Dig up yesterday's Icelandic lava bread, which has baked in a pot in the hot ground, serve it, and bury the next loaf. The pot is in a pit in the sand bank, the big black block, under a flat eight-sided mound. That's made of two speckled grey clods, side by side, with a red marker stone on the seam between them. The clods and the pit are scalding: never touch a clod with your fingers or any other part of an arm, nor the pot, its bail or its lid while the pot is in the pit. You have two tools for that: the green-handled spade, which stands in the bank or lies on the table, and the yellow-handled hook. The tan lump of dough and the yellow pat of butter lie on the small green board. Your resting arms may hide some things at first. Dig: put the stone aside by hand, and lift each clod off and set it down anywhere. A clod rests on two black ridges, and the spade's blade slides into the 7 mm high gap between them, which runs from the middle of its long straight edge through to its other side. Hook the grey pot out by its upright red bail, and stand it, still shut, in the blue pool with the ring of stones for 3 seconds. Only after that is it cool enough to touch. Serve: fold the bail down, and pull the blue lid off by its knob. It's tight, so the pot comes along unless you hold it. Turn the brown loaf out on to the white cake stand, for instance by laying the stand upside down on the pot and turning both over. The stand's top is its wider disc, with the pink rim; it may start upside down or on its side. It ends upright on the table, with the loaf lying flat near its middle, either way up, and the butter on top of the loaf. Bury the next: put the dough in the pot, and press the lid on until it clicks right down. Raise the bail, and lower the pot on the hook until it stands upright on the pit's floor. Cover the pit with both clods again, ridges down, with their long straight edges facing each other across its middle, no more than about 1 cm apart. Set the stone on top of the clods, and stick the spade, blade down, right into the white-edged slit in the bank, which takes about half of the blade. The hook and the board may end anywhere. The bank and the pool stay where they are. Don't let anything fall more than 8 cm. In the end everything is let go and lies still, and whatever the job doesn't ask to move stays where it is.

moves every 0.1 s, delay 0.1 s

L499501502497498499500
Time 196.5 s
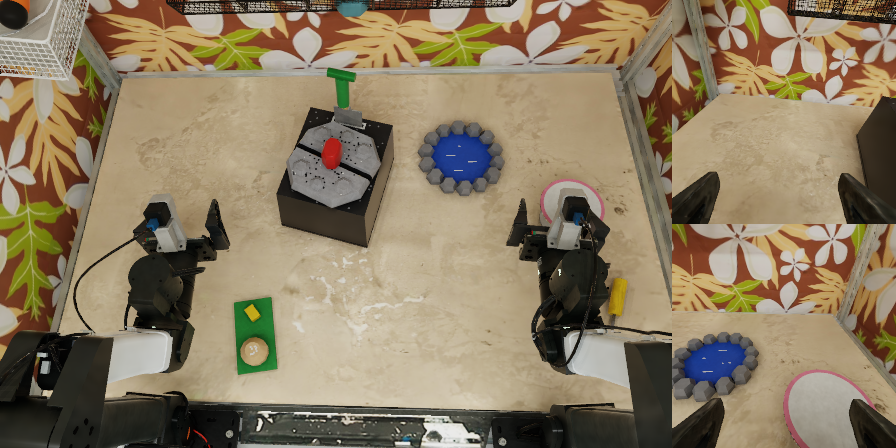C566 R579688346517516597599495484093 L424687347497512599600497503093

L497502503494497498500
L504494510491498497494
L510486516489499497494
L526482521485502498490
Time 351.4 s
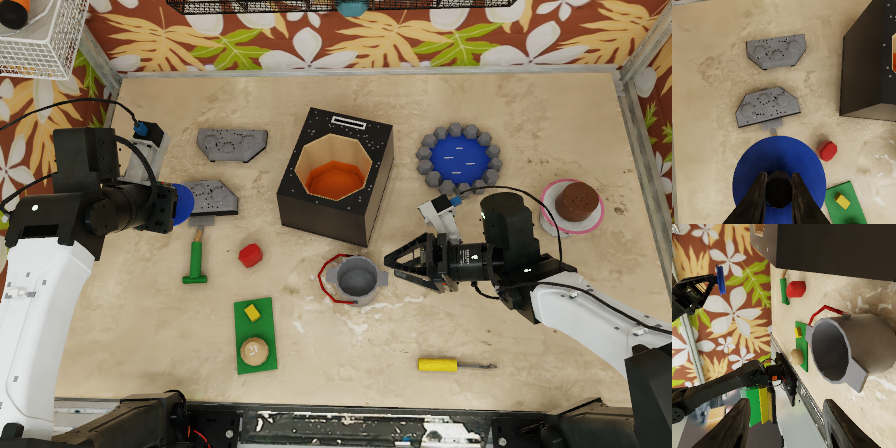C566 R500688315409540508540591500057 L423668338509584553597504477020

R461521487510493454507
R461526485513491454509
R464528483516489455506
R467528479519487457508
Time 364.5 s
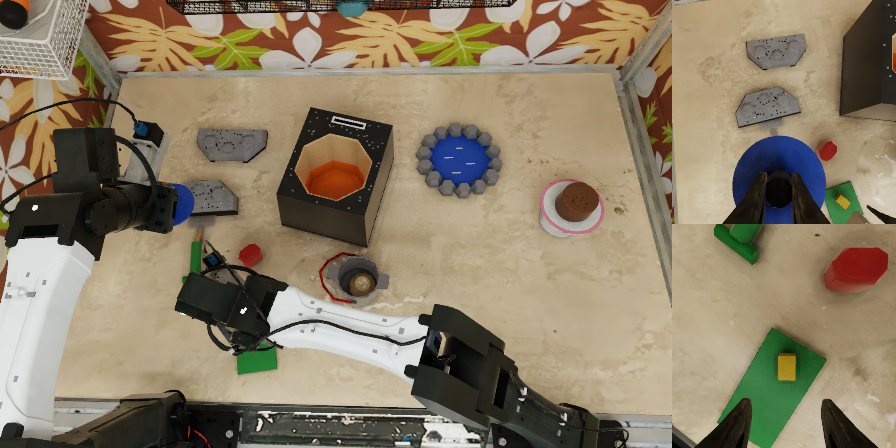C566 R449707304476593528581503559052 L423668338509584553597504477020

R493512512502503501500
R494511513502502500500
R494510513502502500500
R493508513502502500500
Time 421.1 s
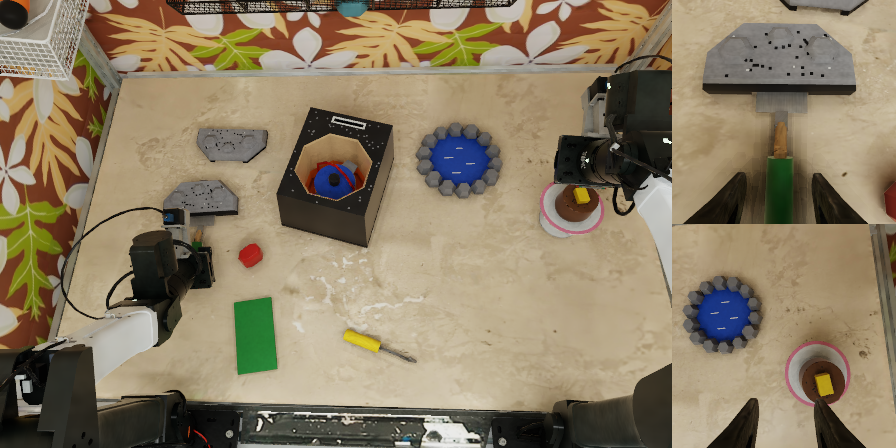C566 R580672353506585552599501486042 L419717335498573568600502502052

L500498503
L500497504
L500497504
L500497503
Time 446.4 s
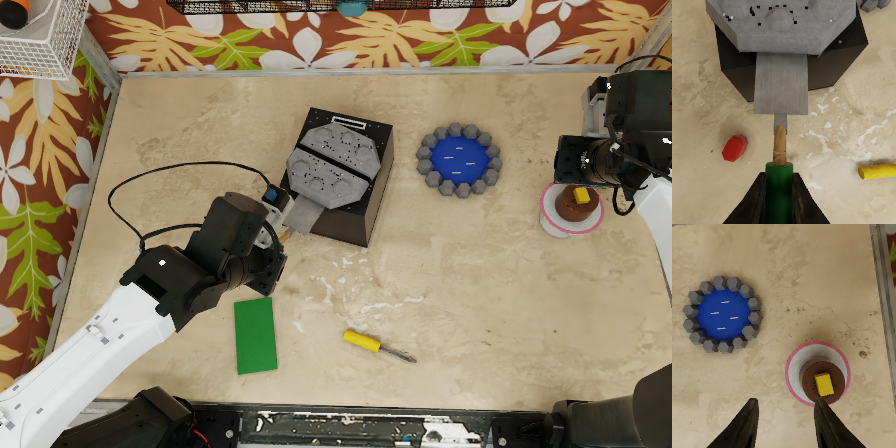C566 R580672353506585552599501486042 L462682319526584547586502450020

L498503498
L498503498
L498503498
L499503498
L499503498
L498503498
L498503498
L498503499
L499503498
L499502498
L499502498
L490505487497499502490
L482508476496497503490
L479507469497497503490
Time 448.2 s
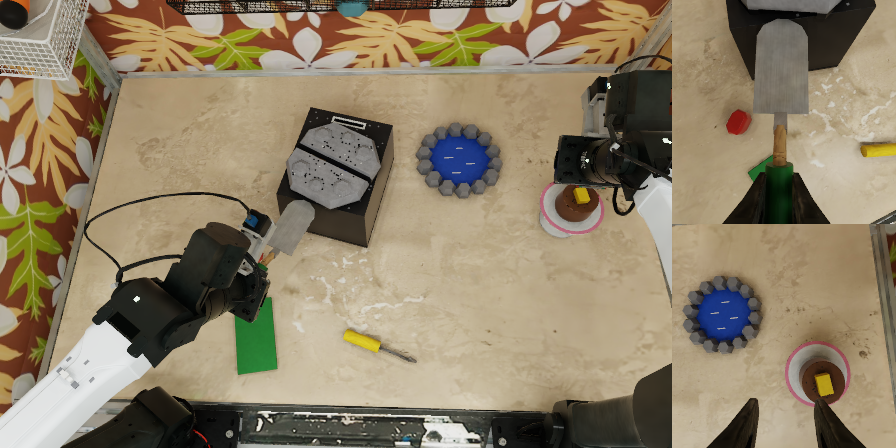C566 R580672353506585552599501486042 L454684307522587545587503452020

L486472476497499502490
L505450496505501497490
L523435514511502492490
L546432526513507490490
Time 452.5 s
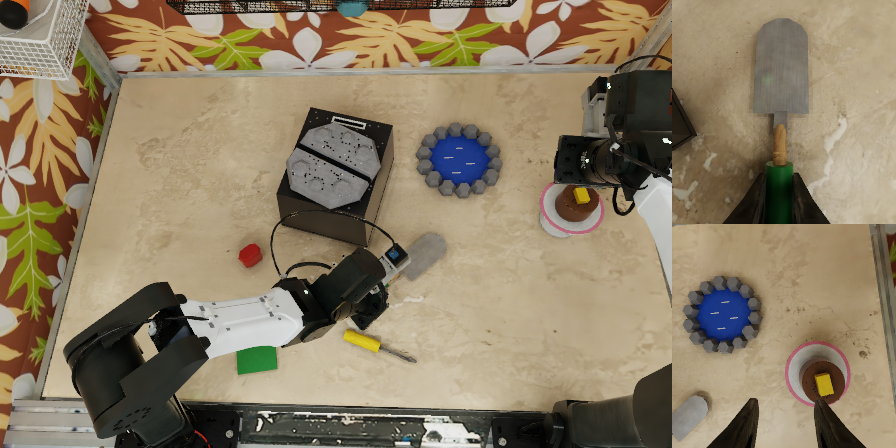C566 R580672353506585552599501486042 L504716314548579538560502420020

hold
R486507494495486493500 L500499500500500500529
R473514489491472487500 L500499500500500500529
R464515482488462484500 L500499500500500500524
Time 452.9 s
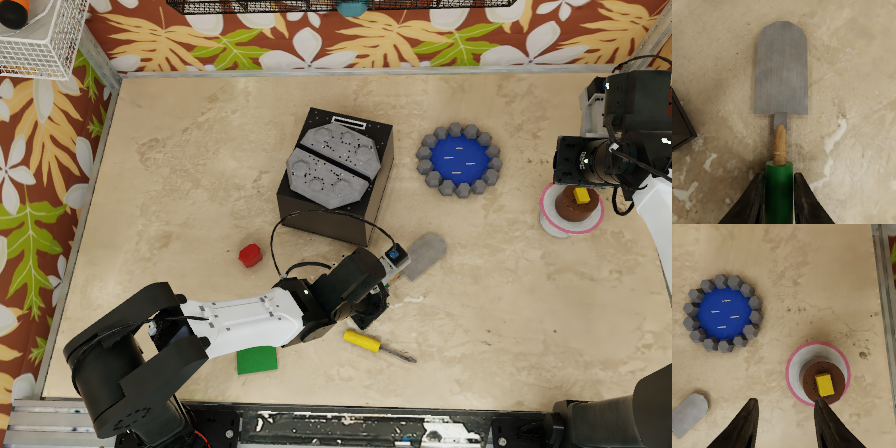C566 R579672352505586551600499491042 L505716314548579539560502420035

R465515477488459482500 L499501499
R469514477489460482500 L494492493500501500500
R469513479491460482500 L490482489501503498500
R466515480492460483505 L484472485502503497500
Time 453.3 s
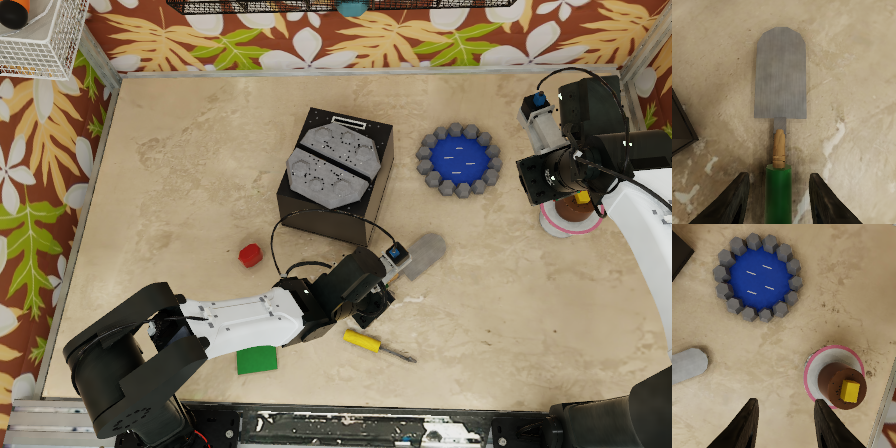C566 R564675348499590544592484536042 L505713314550577540560502420047

R464517482492460484505 L478469482501504498500
R462522482492460484505 L461477485499504500506
R461525482492460484500 L444487489497506502506
R459528481492460483500 L430498498498506502507
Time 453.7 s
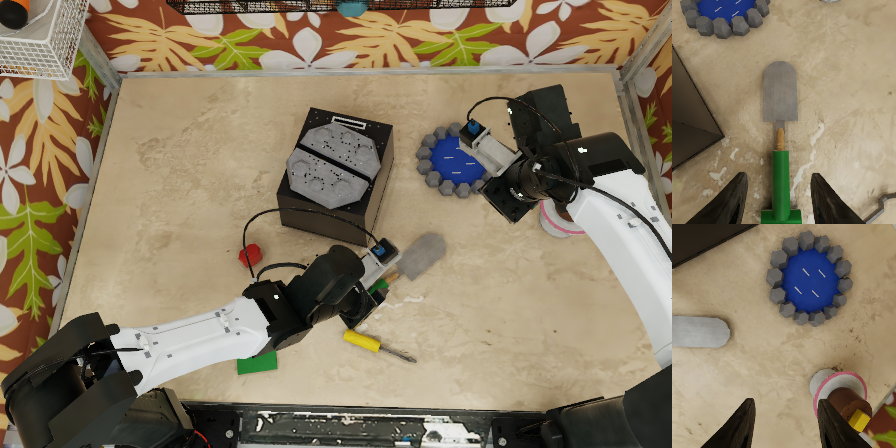C566 R551677345495592539571476566047 L500701313557571542558501419051

R459529479492460483500 L428502503500508501500
R457530479493460484500 L430505507503509499505
R457529479494460485500 L433505509506510497500
R456530477495460485500 L434505508510511496505
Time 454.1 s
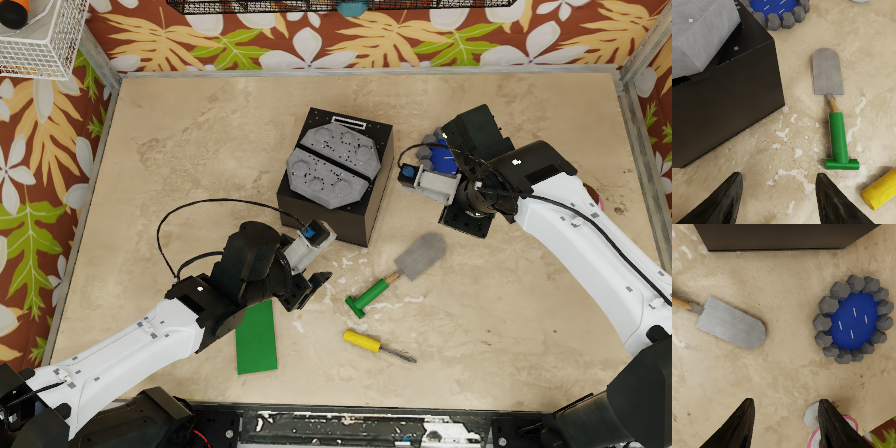C566 R532685340493595530529473592048 L472698322557567547561504421059

R456530476496460486500 L437502507513512495500
R456531474497459486500 L446502505514510495500
R458532472497460486500 L455501504514507495500
R460535467497460486500 L468509499508503496500
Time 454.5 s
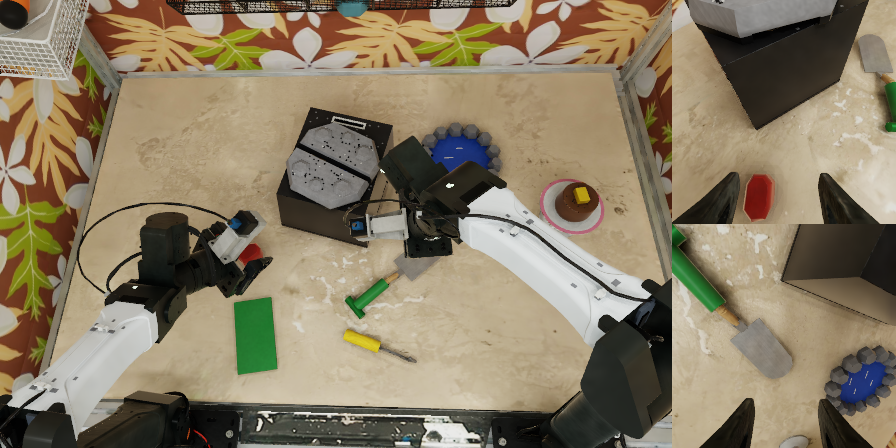C566 R517692334492597525491475596048 L450698329558560555563510423062

R461537463497459485500 L475518497501499497500
R469540459494465486500 L489518494498500498500
R477541458493471487500 L498513492497502498500
R492530471494483490500 L504507492498503498500
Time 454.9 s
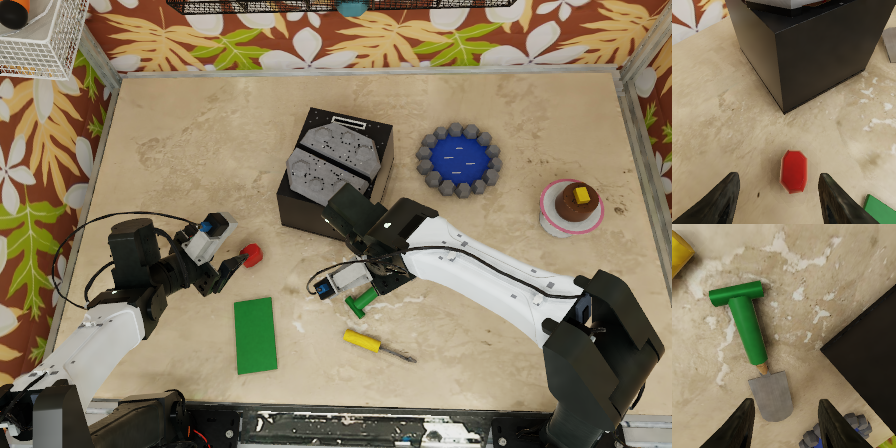C566 R500704321495598518449482584048 L441701331556557560566513426062

R502519484496491493500 L505507492498503498500
R506509494497496496500 L504507492498503498500
R507507497498498496500 L504507491497502498500
R509507496498499496500 L504507492497502498500
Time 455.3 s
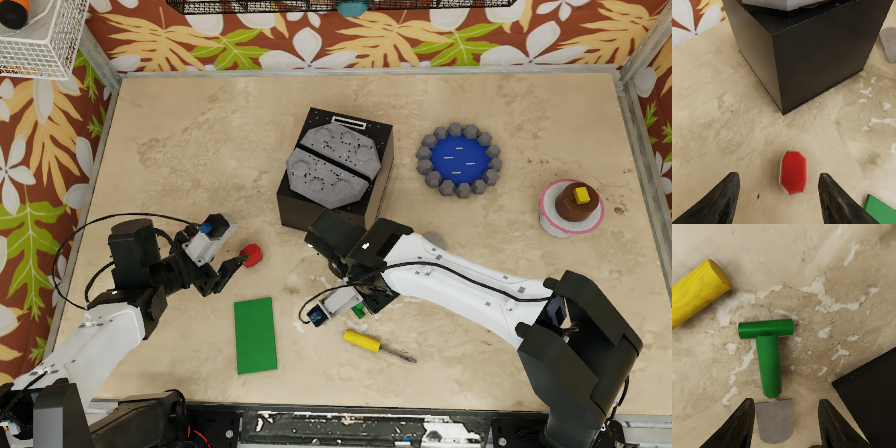C566 R498707317496599516442484580048 L441701331558557559565513425062

R509507496498500495500 L502506494498501498500
R508506496498500496500 L502504496
R506505497498500497500 L501502498
R505503498498500498500
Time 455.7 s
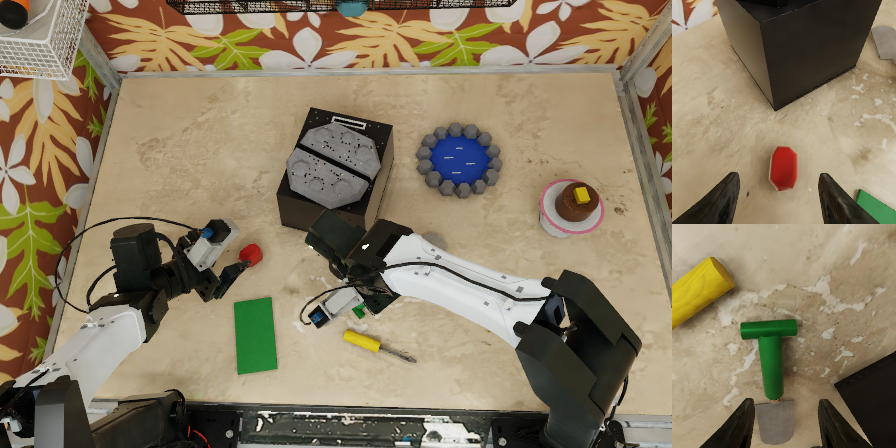C566 R498708317497599516442485580048 L442703329559557557564510424062

R504502498 L500498501
R503501499
hold
hold
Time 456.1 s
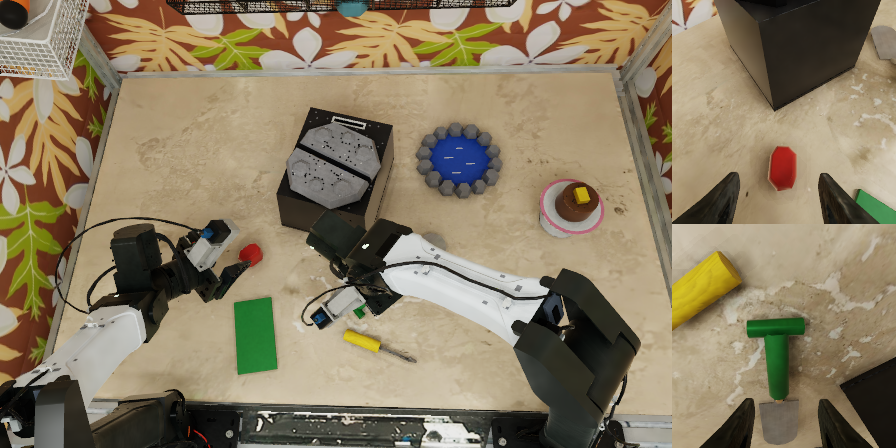C566 R499708316499599515441487580048 L442703329559557557564510424062

hold
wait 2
R501510500498500497500 L501505507499499501500
R502519499497500495500 L502511514
R503524499496499494500 L504519515496499502500
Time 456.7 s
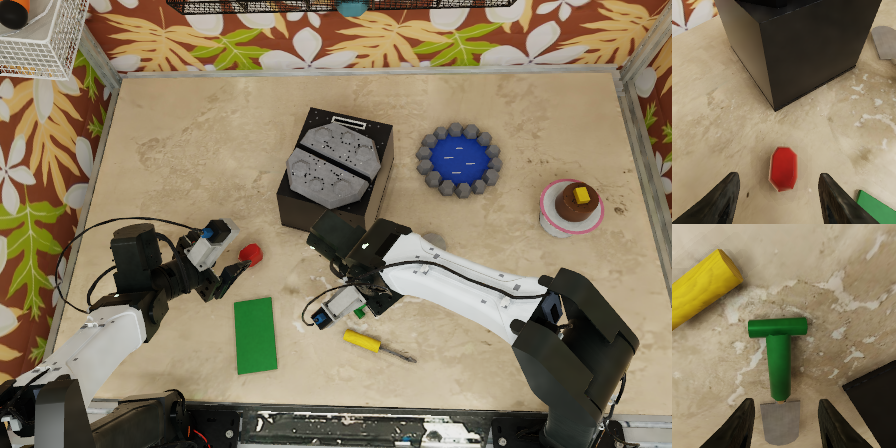C566 R500710316500599513441489580048 L442704329559557557564510424062

R501522501496499495500 L505521514495499502500
R500517502497500496500 L507517511495501502500
R498515503498501497500 L507517508494502501500
R495507504 L504512506495501501500
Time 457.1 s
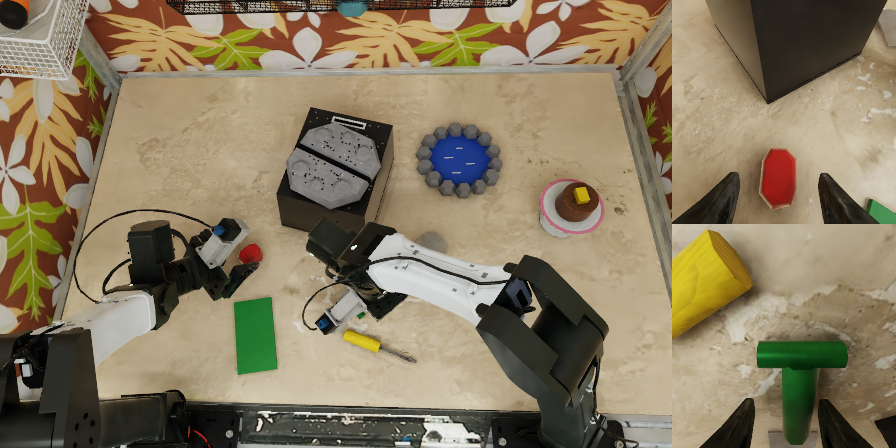C566 R503720314509599506441500580048 L444712330560562550562503422062

R494499505 L502506505
R495499504 L501501505
R495499503 L501500505
R495499503 L500500504
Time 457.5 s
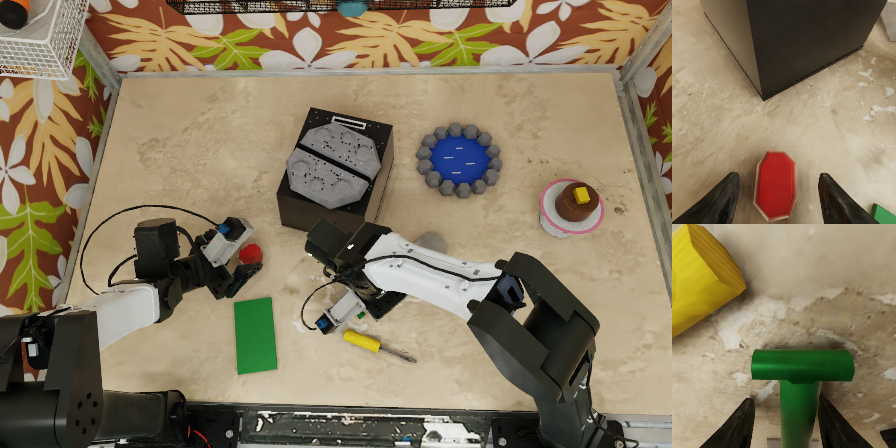C566 R502720315509599507441500580048 L445713330561563548562501421062

R495499503 L500500504
R496499503 L499501504
R497499502 L499502502
R498499501 L499502500
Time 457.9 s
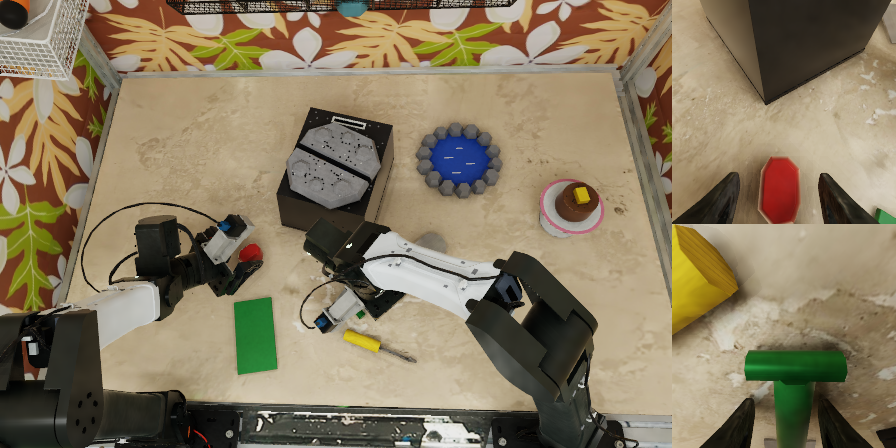C566 R502720316509599507441500580048 L445713332560563549562502421062

R498499501
R498499501
hold
hold
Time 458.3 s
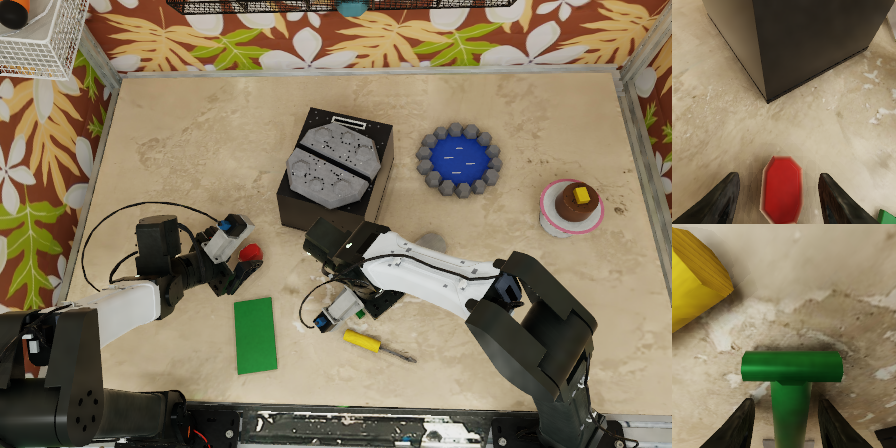C566 R501720316509599507441499581048 L445713332560563549562502422062

hold
hold
hold
hold
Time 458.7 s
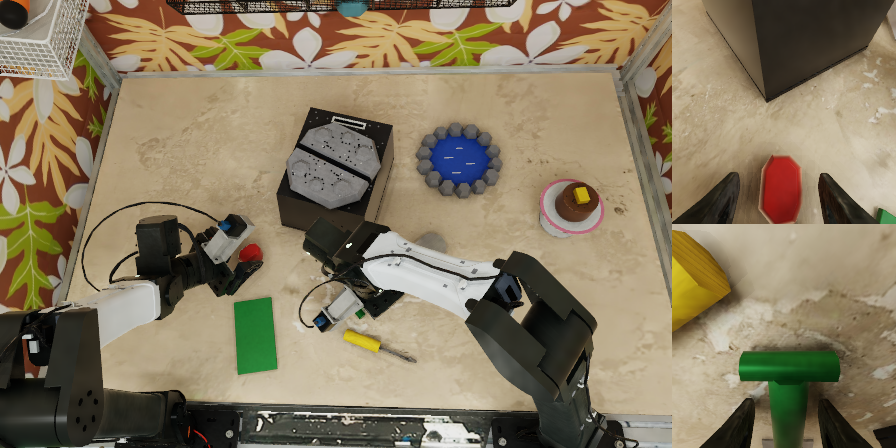C566 R501720316509599507441499581048 L445714332560564549562502422062

R500499500500499500460 L500500500501500500460
R500499500500499500460 L500499500501500500460
R500499500500499500471 L500500500501500500460
R500499499500500500481 L500499500501500500472
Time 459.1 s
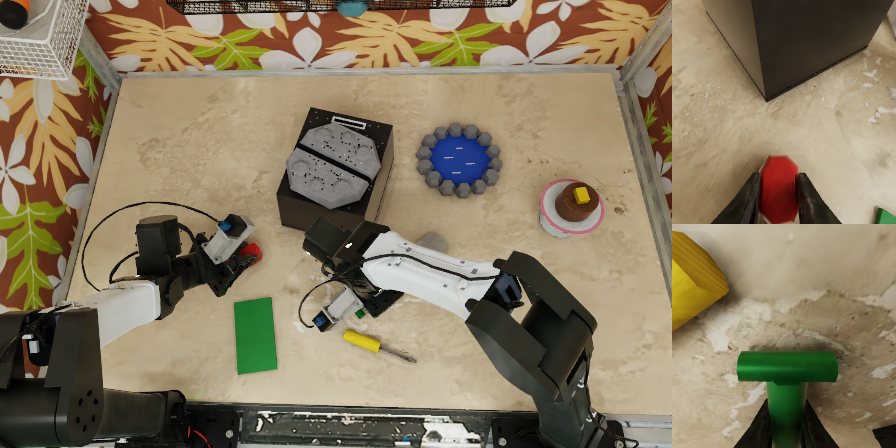C566 R501720316508599508441499581020 L445714331560564548562501422029

R500499499500500500481 L500499500501500500472
R500499500500500500481 L500500500501500500472
R509483496499501496490 L500488499502497498490
R517466492498502493490 L500477498504495496490
R512449498502503496490 L501471500504496496490
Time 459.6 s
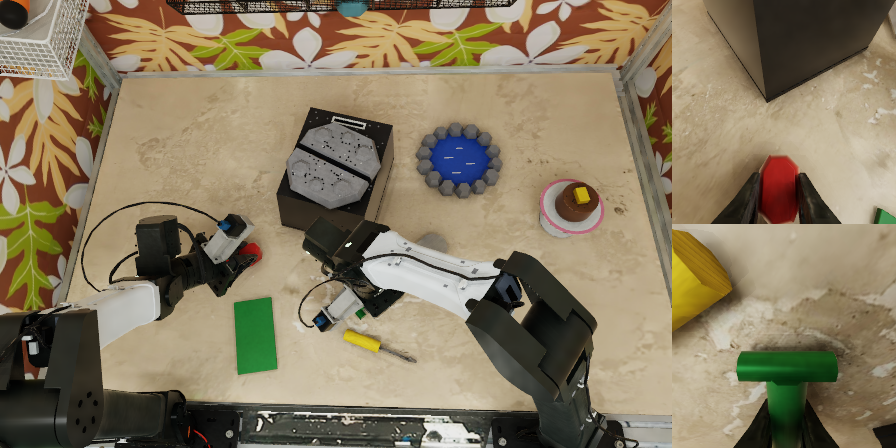C566 R502718315511599506441501581020 L445711332560562551564502423029

R505437504507505502490 L501472502502498497490
R505428514519513509490 L501472511497500498490
R509425520528520514490 L501466522494502500490
R511430525531526517490 L500452536495503500490
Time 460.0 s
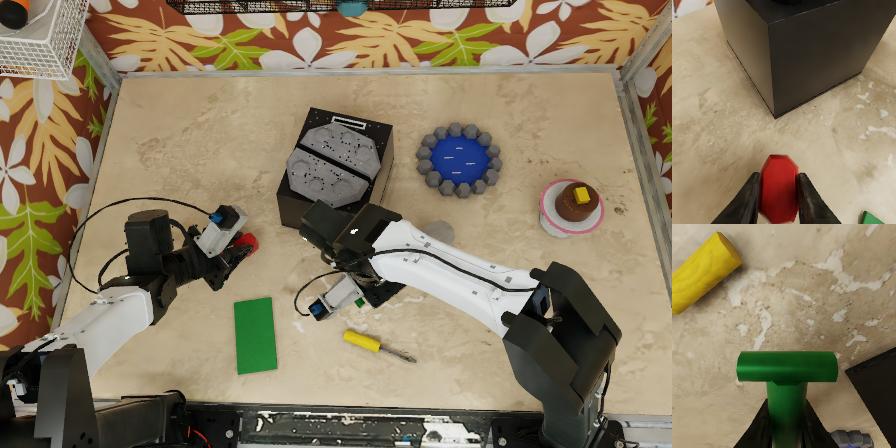C566 R502699319505598518449486585020 L445701336559560554565504424029

R508438530532528519490 L500450540494503500490
R502447535530529521490 L500457540491503500490
R498451538530530522490 L501462538490504500490
R495447541529530525490 L502469547494504501490
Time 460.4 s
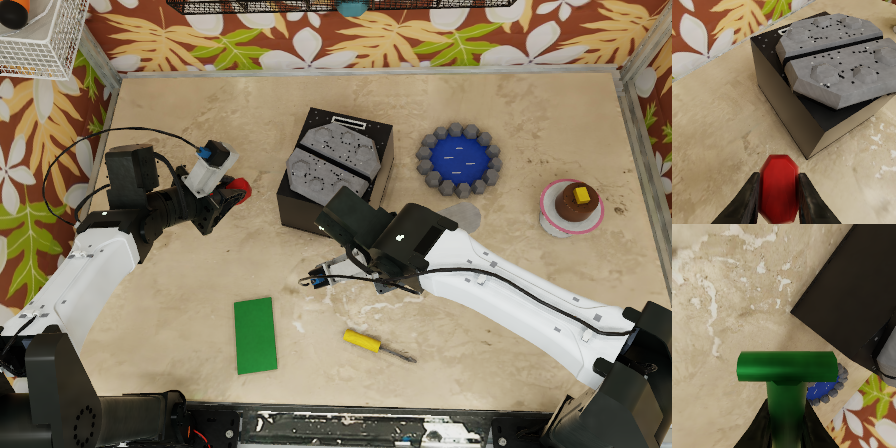C566 R504681327497589545476456586020 L445681355559560554565505424029

R493442543529530527490 L503474554498505501490
R491436545530529530490 L505498556499505501490
R489428548530529533490 L507519556498504502490
R489422549531529535490 L509545549497504502490
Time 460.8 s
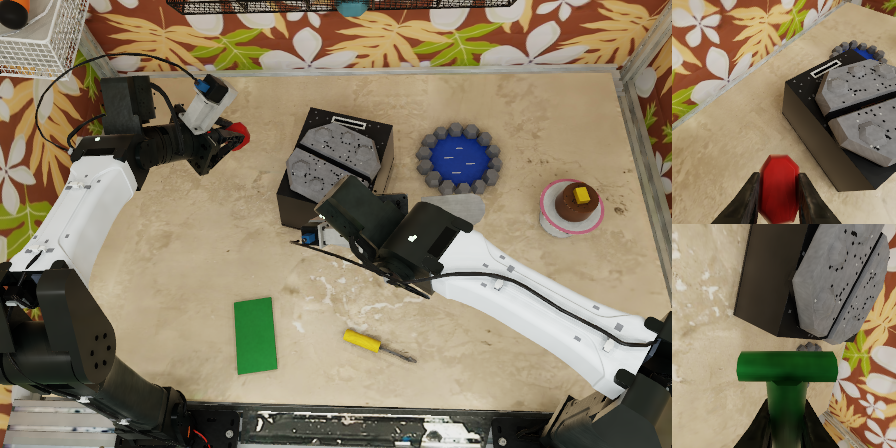C566 R503671336495578562503438578020 L445674373560559554563506423029

R490418549531529537490 L509558545497504503490
R491419548530529538490 L509555539497504502490
R492423547529529538490 L508545537498503501490
R492428546527528538490 L505522526
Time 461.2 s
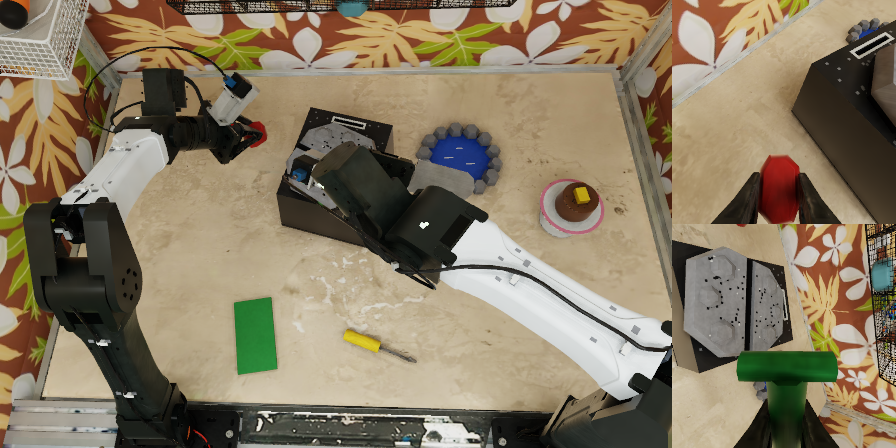C566 R500648350493555583545427552020 L449695386561565545560499420029

R493432545526527538490 L503506516503502500490
R495434543526526539490 L501497507503502500490
R498433542527526540490 L500495507503501500490
R500436540527525541490 L500497505503501500490
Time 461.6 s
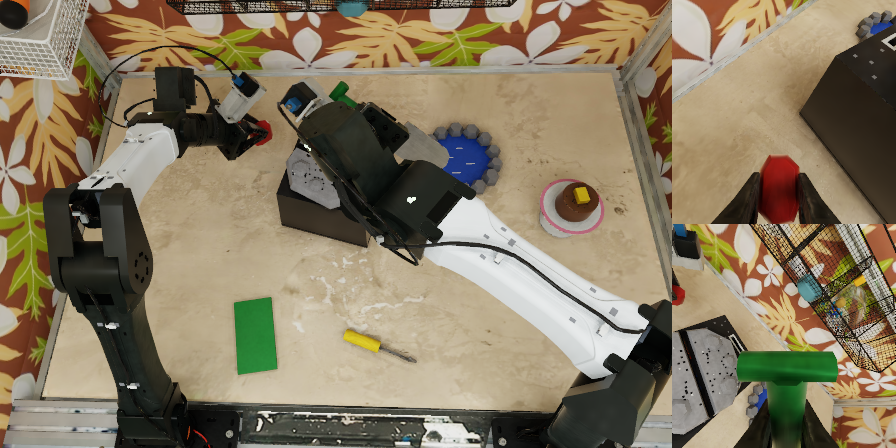C566 R498634362499536593574437525020 L450697389561565545560499420029

R502438538527525542490 L500499504
R504445536527524543490 L500499504
R505449534528523544490 L501500503
R507459532528522544490 L501501502
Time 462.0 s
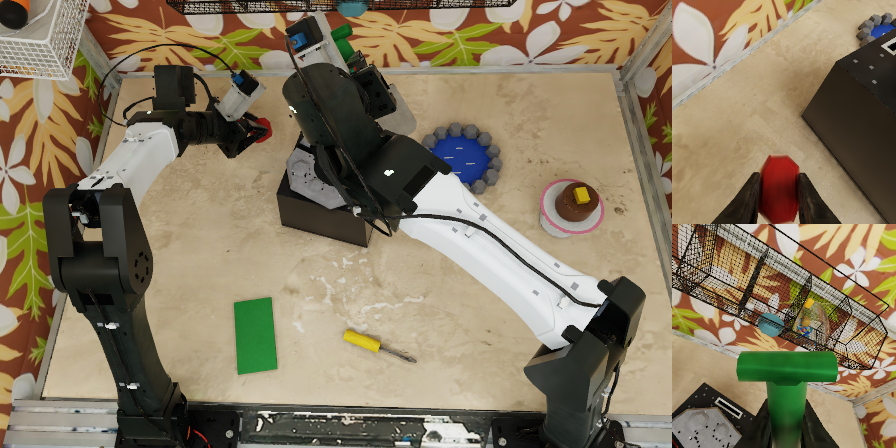C566 R497624372509519598591458500020 L450696390561564546560501420029

R508465530528521545490 L500503500
R508477528528518544490 L500502499
R508487525528516543490
R508504518523512534490
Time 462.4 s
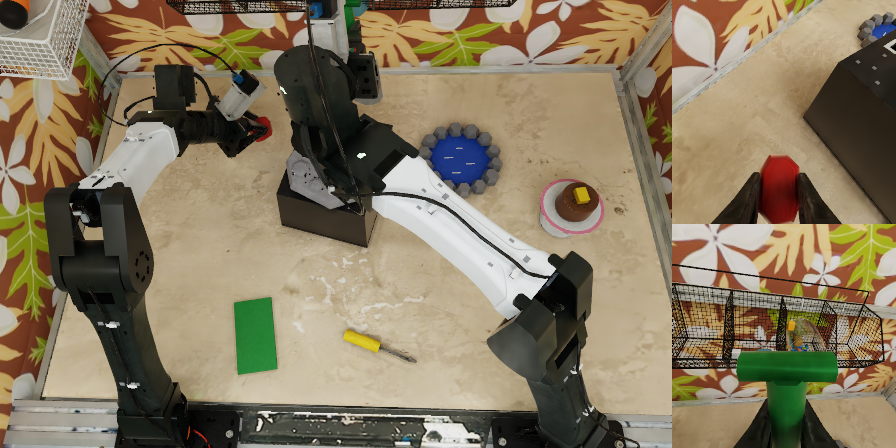C566 R497622383524502597597496476020 L450696391561564547559502420029

R508517511518509526490
R507523505511505515490
R504523502506503509490
R501519502503501505490
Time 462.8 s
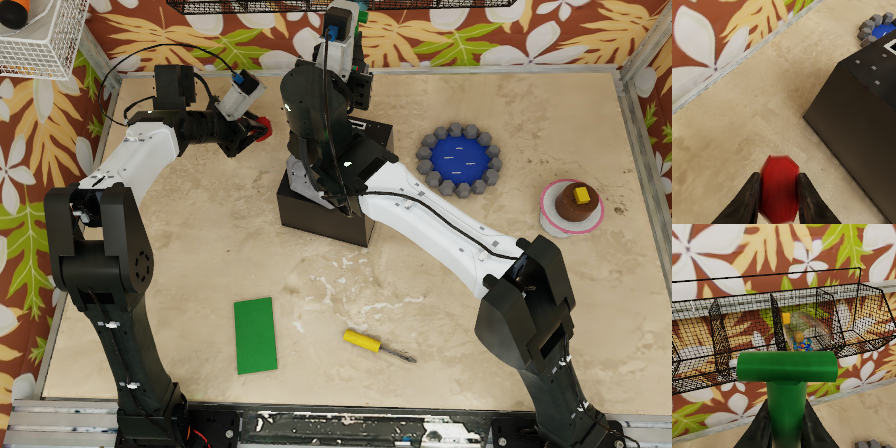C566 R497632386529498596595509471020 L450696391561564546559502419029

R500518502501501503490
R498519503501501502490
R497522503500501501490
R498517503
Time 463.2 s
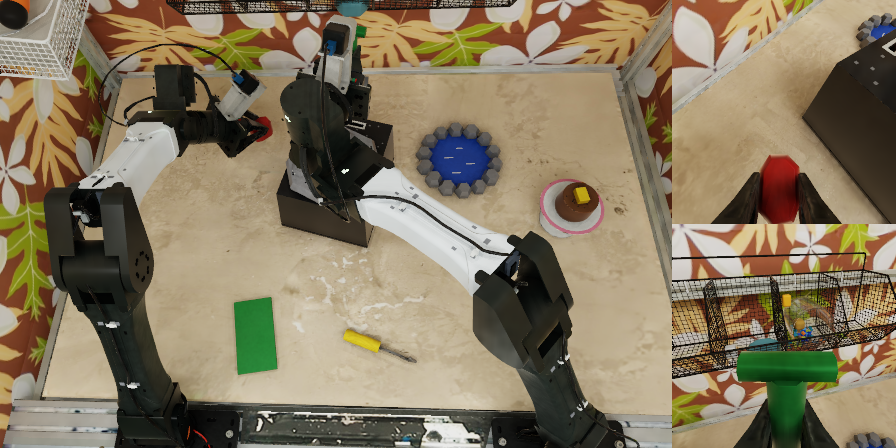C566 R497637387529500596595506471020 L450696390562564546559501419029

R499508501502501503490
R500500500503501504490
R501496499504501505490
R501496499504501505490
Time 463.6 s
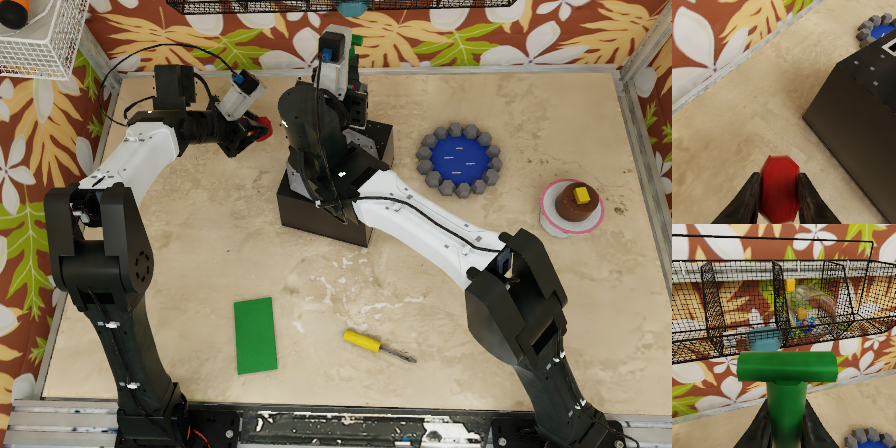C566 R496642387529502596596503471020 L450696390562564546559501419029

R501496499504501505490
R501496499504501504490
R501497499503501503490
R501497500502501502490
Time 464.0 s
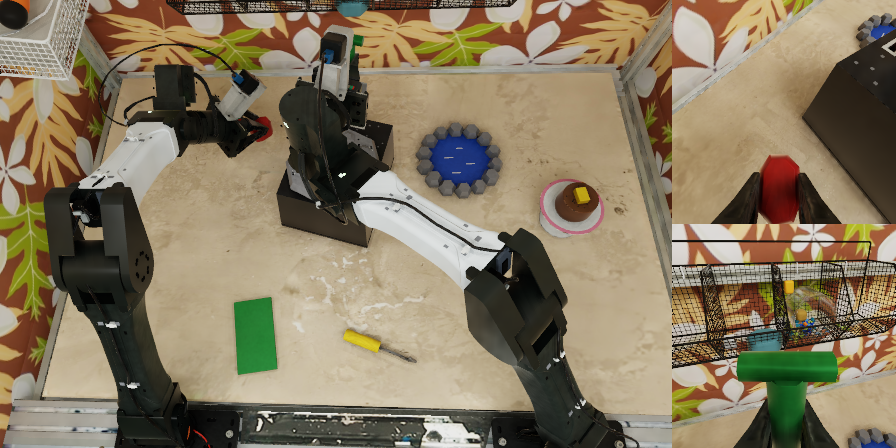C566 R496641387530500595595507470020 L450696390562564546559501419029

R501498500
hold
hold
hold
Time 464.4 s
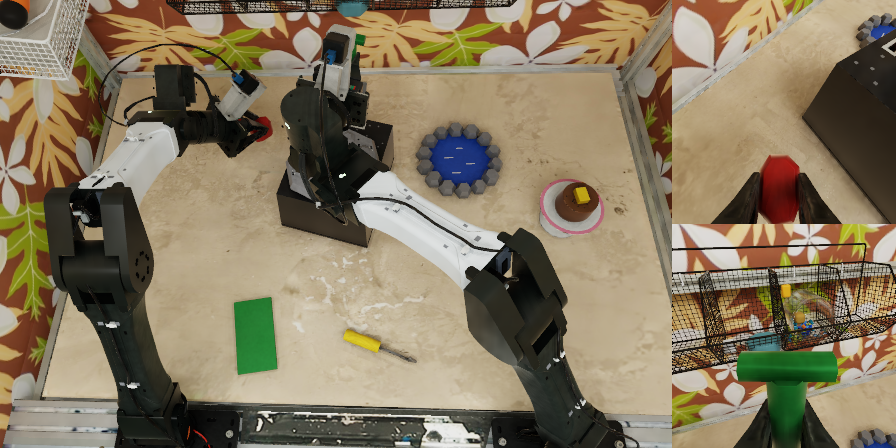C566 R497640387531499595595508470020 L450696390562564546559501419029

hold
R499504500
R498507499498499499490
R497510499
R496513500497499498490
R496514501497499497490
R496515501497499497490
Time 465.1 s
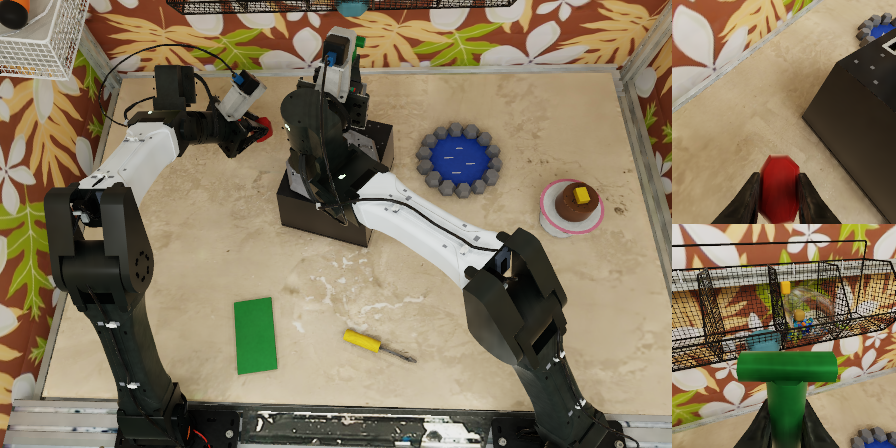C566 R496642387531500595595508470020 L450697390562564546559501419029

R496515501497499496490
R496514501497499496490
R496512500497499497490
R496510499498499497490
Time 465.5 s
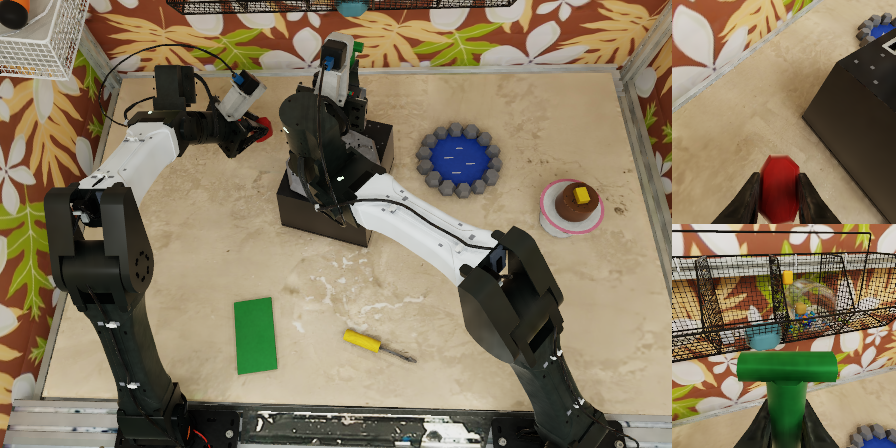C566 R496645388531501595595506469020 L450697390562564546559501419029

R495511499497499497490
R495513498497499497490
R495512498497498497490
R495512498497498497490
R495512499497498497490
R495512499497498496490
R495512499497498496490
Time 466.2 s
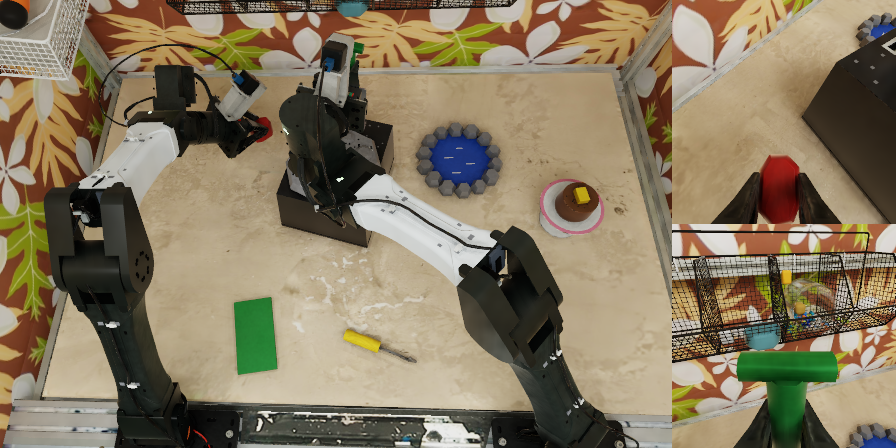C566 R496645387531500595595507469020 L450697390562564546559501419029

R495512499497498496490
R495512499496498496490
R496512500496499496490
R496511500496499496490
